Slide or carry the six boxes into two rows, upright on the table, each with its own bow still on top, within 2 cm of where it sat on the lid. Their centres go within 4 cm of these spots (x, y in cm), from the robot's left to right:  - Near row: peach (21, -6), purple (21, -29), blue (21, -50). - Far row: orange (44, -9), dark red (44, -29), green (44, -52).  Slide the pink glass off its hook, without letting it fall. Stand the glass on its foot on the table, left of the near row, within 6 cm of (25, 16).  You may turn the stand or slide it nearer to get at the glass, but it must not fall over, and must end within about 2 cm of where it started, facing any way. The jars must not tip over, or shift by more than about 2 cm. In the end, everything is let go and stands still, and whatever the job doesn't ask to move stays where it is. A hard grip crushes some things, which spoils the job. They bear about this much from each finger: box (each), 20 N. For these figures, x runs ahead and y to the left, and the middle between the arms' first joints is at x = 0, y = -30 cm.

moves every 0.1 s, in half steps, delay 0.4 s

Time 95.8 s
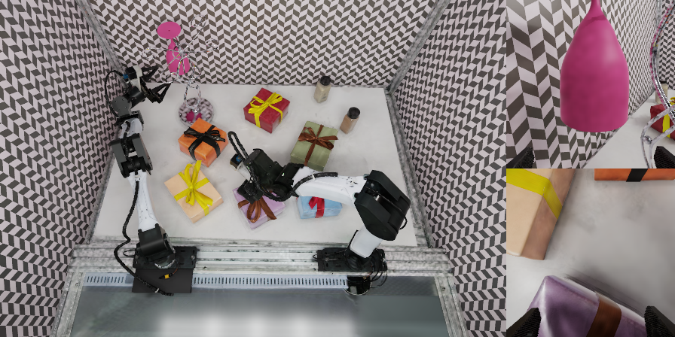C563 R494728353453582533558500582080 L416708457580475555558506419093

R503440506 L534480518502488501500
R504420509 L544472524502482501500
R516432535502506504495 L551454528508482502500
R532454556504512505495 L544454531510482503500
R543472577504516505492 L535468532508480502500
R534482557505512503493 L513490526503484499500
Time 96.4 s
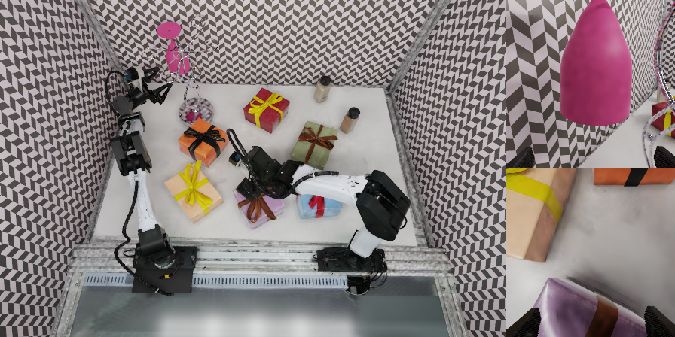C563 R493724354454582533558499581080 L418709457578477558560503420093

R524484558507510504492 L509498524500486500500
R520492565506510506492 L511494525500488500500
R523496583508512507492 L517490526500488500500
R520496572508510507492 L518486520503492499500
R516492572511510509492 L523478520503492499500
